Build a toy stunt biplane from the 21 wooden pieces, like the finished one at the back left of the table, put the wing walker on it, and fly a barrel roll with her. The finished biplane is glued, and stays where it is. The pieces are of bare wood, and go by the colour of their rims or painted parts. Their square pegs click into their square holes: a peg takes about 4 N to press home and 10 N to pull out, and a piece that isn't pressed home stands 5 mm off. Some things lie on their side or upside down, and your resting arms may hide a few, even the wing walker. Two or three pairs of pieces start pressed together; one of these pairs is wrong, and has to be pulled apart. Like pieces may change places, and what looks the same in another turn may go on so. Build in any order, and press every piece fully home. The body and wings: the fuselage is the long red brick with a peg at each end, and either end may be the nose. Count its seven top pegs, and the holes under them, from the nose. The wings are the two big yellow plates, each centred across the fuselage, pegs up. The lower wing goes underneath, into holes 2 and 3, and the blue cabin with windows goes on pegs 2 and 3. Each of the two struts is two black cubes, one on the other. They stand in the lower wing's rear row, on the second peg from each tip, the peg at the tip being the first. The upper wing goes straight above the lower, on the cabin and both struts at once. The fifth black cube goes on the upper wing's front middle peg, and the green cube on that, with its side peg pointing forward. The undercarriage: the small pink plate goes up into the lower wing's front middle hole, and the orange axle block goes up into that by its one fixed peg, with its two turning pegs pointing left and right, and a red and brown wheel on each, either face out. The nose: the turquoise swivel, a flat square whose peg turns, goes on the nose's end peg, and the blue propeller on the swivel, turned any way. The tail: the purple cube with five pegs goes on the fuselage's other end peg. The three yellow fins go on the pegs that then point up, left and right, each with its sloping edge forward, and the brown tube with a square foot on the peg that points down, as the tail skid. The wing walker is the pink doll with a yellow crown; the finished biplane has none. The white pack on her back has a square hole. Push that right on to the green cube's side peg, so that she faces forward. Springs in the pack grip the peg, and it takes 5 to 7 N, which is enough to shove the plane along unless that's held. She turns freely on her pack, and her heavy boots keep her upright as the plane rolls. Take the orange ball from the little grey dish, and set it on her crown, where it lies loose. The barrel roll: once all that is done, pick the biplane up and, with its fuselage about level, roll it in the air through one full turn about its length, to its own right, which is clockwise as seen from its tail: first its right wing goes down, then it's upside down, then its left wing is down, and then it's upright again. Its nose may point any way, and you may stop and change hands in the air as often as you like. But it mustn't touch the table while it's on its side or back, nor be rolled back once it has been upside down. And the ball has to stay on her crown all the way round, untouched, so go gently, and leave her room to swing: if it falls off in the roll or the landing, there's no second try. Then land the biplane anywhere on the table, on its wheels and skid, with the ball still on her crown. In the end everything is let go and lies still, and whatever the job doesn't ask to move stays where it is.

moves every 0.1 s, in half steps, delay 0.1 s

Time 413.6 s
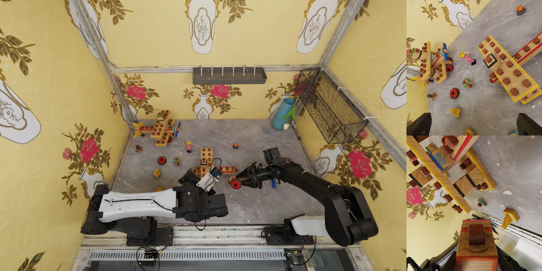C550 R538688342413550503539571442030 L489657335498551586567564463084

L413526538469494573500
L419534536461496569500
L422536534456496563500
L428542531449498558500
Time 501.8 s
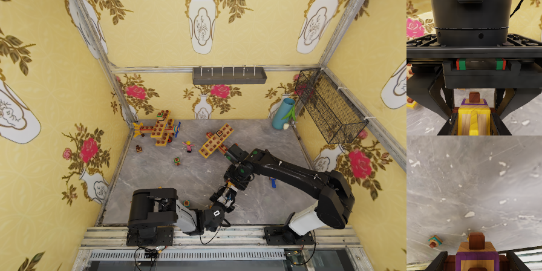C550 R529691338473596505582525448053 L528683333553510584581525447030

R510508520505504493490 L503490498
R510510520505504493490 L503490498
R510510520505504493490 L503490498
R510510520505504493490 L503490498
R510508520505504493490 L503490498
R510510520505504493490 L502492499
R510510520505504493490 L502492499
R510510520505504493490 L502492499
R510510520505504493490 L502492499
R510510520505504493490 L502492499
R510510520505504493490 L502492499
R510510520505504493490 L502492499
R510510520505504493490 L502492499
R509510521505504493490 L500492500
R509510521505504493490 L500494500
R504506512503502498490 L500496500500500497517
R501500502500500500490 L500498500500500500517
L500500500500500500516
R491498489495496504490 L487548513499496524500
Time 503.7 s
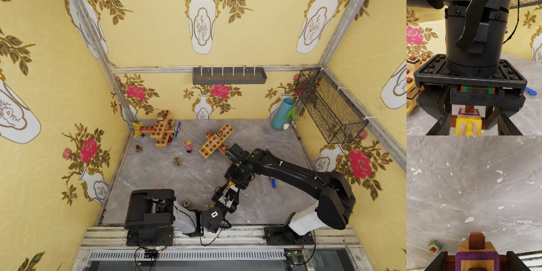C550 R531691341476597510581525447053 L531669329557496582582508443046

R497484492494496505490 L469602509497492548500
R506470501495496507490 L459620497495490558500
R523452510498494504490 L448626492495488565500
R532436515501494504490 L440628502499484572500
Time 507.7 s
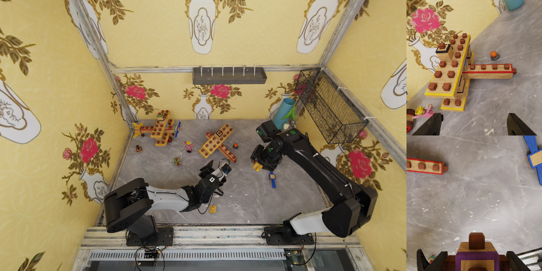C550 R560669352487597521582522447053 L514680358536528589570554454064

R484474482496492511490 L427628504471492564500
R482476484497492512490 L425624505472490561500
R484480482496492511490 L402630521465488569500
R482484484496492511490 L404630517466488567500
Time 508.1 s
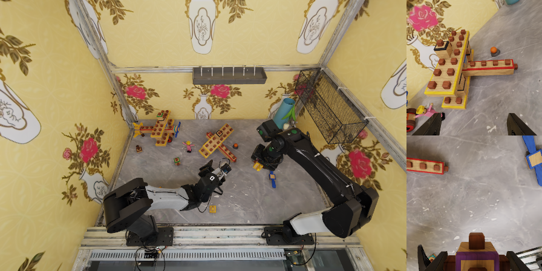C550 R560668352487597521582522447053 L513681359536531588568556452064

R483488485496494511490 L411628509468488563500
R484492487497494510490 L424626494470492559500
R486494488496496508490 L404634507464490567500
R488494491498496507490 L404632507462490565500
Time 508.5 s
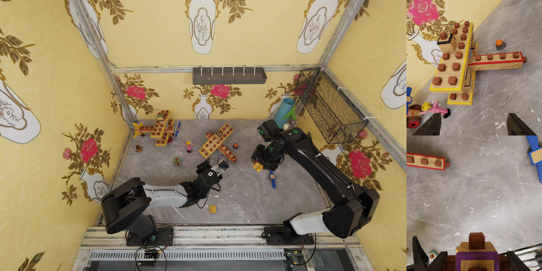C550 R559667350484597520582524448053 L510683362533535588565559452064

R491496495 L408628503464490561500
R492498496 L421622491466492557500
R493498498 L419624490465492559500
R496498498 L418622493466490557500
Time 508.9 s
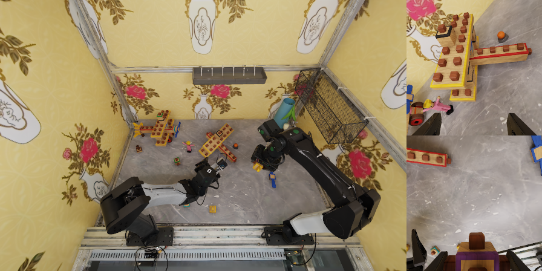C550 R558667350483597519582524449053 L508684364530539587563560451064

L418618493468490556500
L393626500460488562500
L395626499459490561500
L401624494462490558500
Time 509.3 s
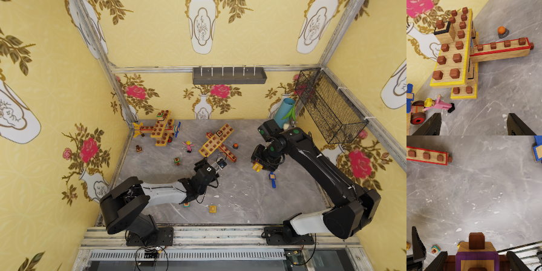C550 R558666350482597519582525449053 L504685367527542587561562451064

L418620480464492554500
L424622478465494553500
L396628488456490560500
L397626489457490559500
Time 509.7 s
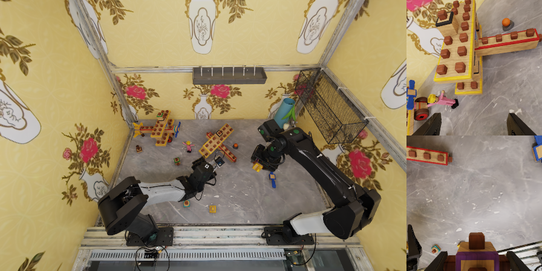C550 R558666350482597519582525449053 L503686367526544586560563450064

L408618484459490555500
L420610476460494549500
L398610481453494553500
L403608477454494552500
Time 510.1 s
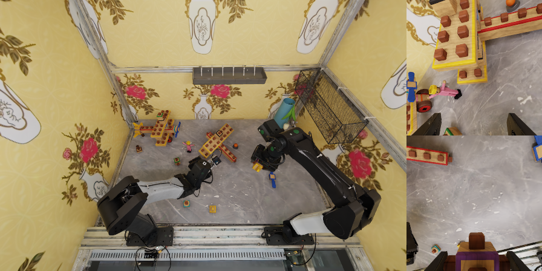C550 R558666350482597519582525449053 L497689370520550584556564448064

L381610479447492555500
L391606469447494552500
L375604464440494553500
L390598457445494546500
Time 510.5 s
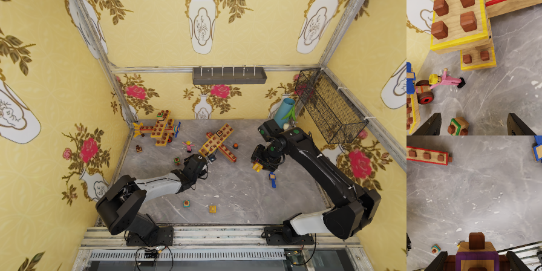C550 R558666350482597519582525449053 L489693373513559580552564444064

L381600449439494546500
L403596444444496542500
L401594443445496541500
L391592433437496540500
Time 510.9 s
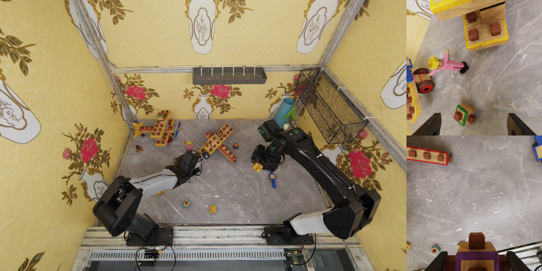C550 R558666350482597519582525449053 L480695375507567574549562439064

L400588434443494537500
L383586427434492536500
L406586424440496534500
L408584422441496531500
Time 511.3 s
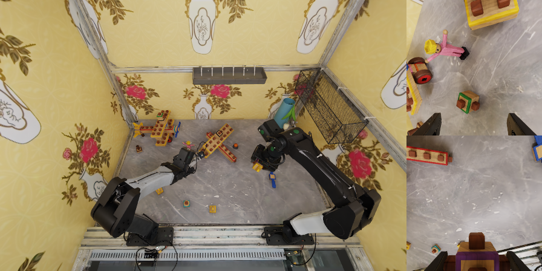C550 R558666350482597519582525449053 L473696375503573568548559435064

L397582411434494529500
L405578412438494528500
L392574402430492527500
L413574403436496525500
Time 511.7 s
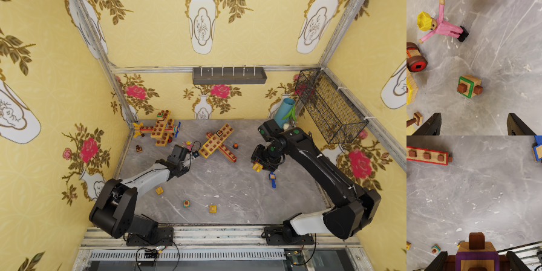C550 R558666350482597519582525449053 L465697373499580560548553430064

L419574404436496522500
L409570388429494520500
L420568392434496519500
L407562379426492515500
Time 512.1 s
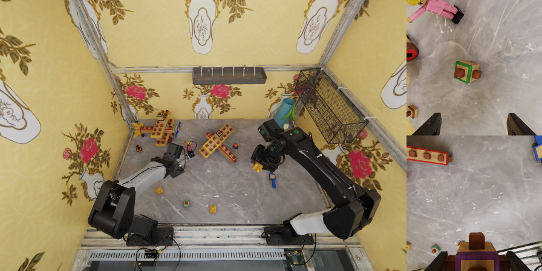C550 R558666350482597519582525449053 L458698371497585553548548427064

L427562385433496515500
L432562385434496514500
L430556369428494509500
L439556375431496509500
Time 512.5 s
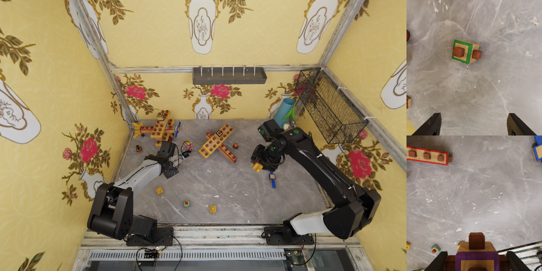C550 R558666350482597519582525449053 L452699368496589545550541424064

L428548363425492505500
L447550371431496506500
L451550373433496505500
L455544365429494500500
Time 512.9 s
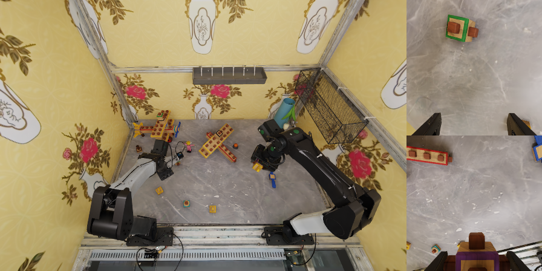C550 R558666350482597519582525449053 L446699364496593536553533421064

L453540356428492496500
L459538364432494498500
L466536364433496496500
L472536364432496495500
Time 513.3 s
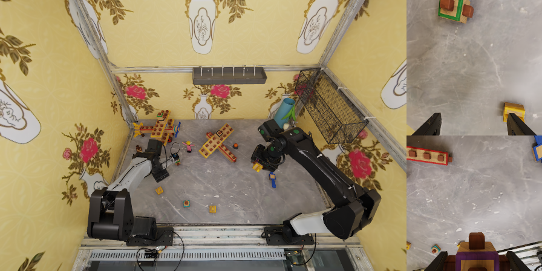C550 R558666350482597519582525449053 L442698360498596529555525421064

L472536371435496495500
L480544378438496498500
L489550383440498499500
L489556386443498499500
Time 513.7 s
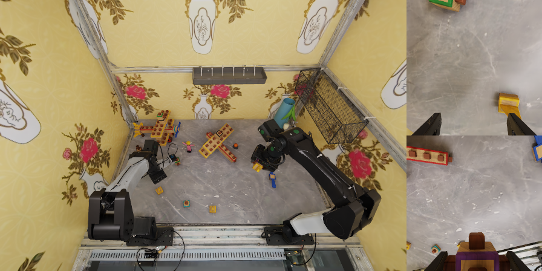C550 R558666350482597519582525449053 L439698357500597525557520420064

L489562386443498499500
L488566385442498500500
L487570383440496499500
L487568383442496500500
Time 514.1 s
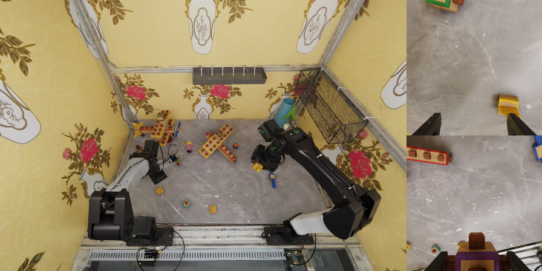C550 R558666350482597519582525449053 L440699357500597525556520420064

L487564383442496500500
L488560385442496500500
L486556386442496500500
L486554386442496500500
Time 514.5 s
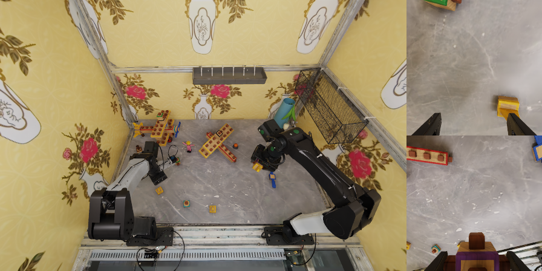C550 R558666350482597519582525449053 L440700357500597525556520420064

L488556385442496500500
L489548389444498501500
L496530404454498500500
L496514421462500500500
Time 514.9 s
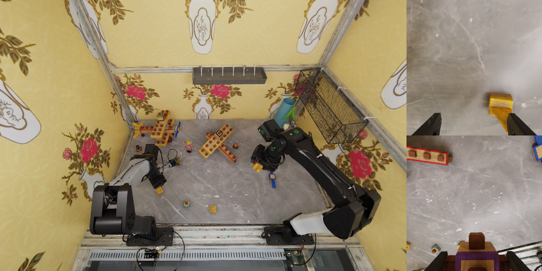C550 R558666350482597519582525449053 L438706352500599515558512419064

L498506433469500499500
L500504442472500500500
L500502452477500500500
L500500462483500501500
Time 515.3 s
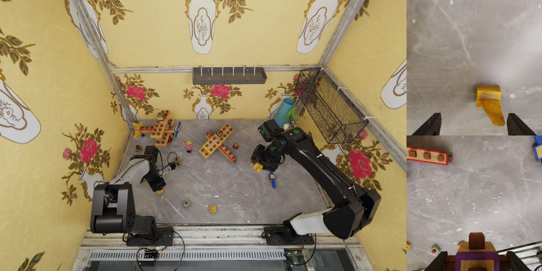C550 R558666350482597519582525449053 L438707347500600507558505419064

L500500472487500500500
L501498482493500501500
L501498489
L502498496
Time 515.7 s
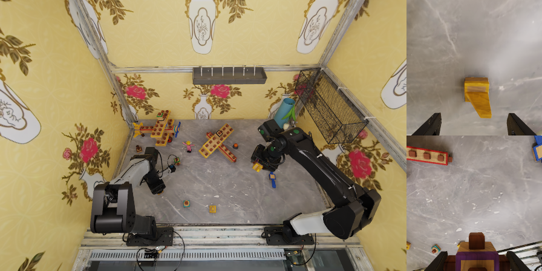C550 R558666350482597519582525449053 L438707343500600500558500418064

hold
hold
hold
hold
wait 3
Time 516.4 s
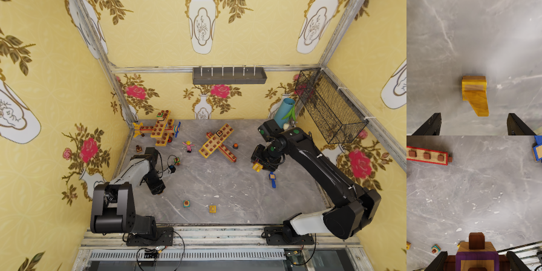C550 R558666350482597519582525449053 L438707343500600500558500418064

hold
hold
hold
L500514500
L500526497497500500500
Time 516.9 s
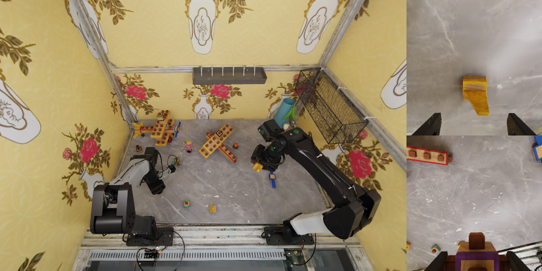C550 R558666350482597519582525449053 L438707343500600500558500419064

L499540496
L500546500
L500538503
L499536506
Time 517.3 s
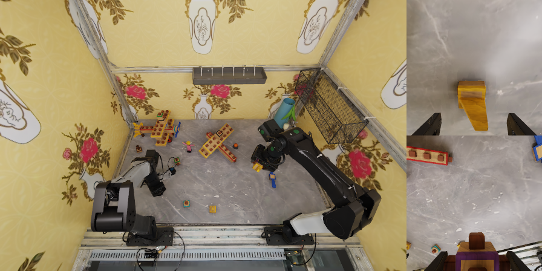C550 R558666350482597519582525449053 L438713341500600499558499419064

L499532508
L498534504
L498528501
L500524503
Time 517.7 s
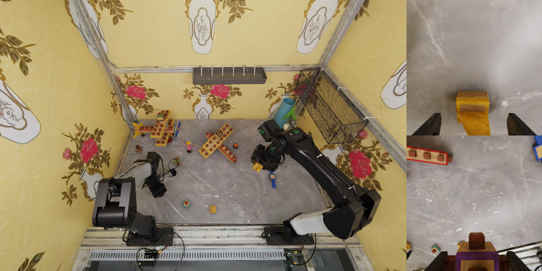C550 R558666350482597519582525449053 L438717342500600499558500419064

L500524503
L501516504500500500500
L499508506
L498504504500500500486
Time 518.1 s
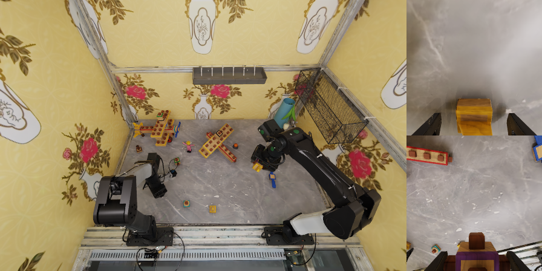C550 R558666350482597519582525449053 L438718343500600500558500419064

L498504501500500500486
L500504500500500500460
L500504500497500500460
L499504498497500500466
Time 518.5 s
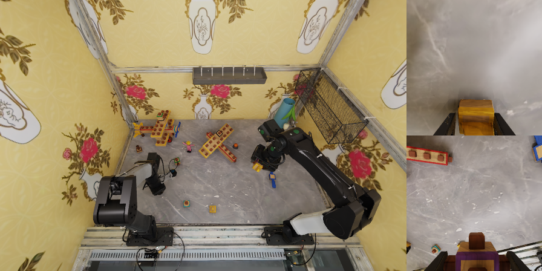C550 R558666350482597519582525449053 L438718343500600501558501419030

L499504498497500500471
L499504498497500500471
L500504497497502500471
L500504497
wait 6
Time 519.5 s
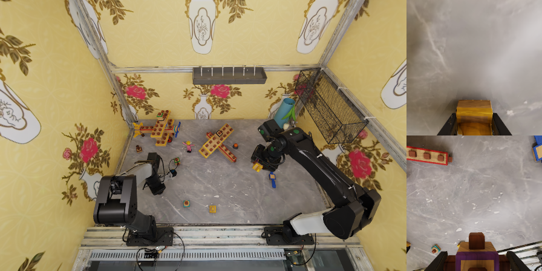C550 R558666350482597519582525449053 L438718343500600500558500419030

hold
R483506498499488506490 L501482502
R469512494500476513490 L501460504502500499490
R455514492501466520490 L517444509501492492490
R447516491501460524490 L535432516503484485490
R441512490503458526490 L558434518501472476490
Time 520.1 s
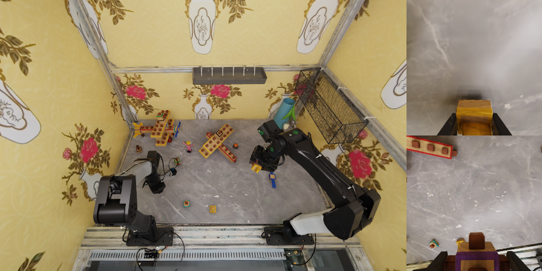C550 R556667349477596517586528456053 L438715344501600499559499419030

R438508493504458528490 L572440514496464470490
R437506491505456529490 L581444510490458465490
R439506490506456531490 L583446508487456462490
R439506487508456529490 L585448504483456462490
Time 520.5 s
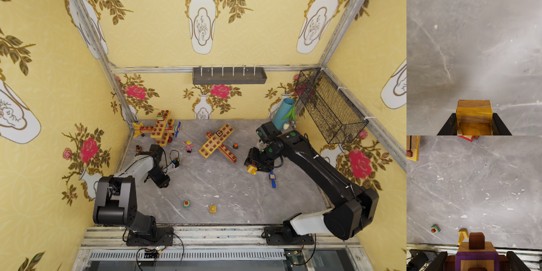C550 R550669348465593513589537473053 L448707348514599500569490428030

R440504486509456531490 L585448501480456462490
R440498486510456533490 L587444500476456463490
R440496486512458534490 L586440499473456463490
R442494485512458534490 L584438497471456464490
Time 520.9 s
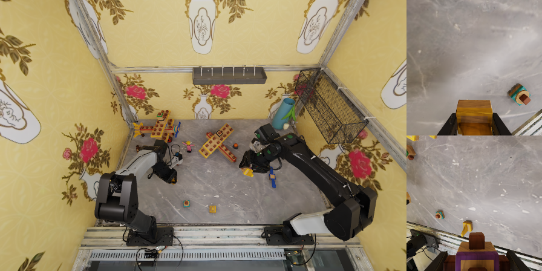C550 R543670347452587508587549493053 L461700349533594495579470446030

R442492482513458533490 L582436494470458465490
R444490481514456534490 L582434491466460466490
R444488481516456536490 L582432491464462467490
R448488480516458536490 L580430488461462467490
